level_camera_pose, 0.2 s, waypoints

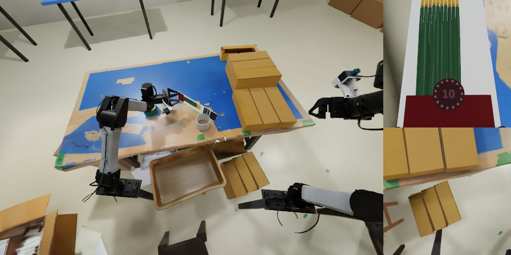R 469 414 305, 4 88 47, 100 -1 -8, 95. L -117 631 616, 98 10 18, -12 99 7, 73. Camera 735, -4 85 52, 100 5 0
R617604326504588547600499492095 L471658404598510518488599507073

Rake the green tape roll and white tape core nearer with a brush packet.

R617603326 L470649404597510521488599506052
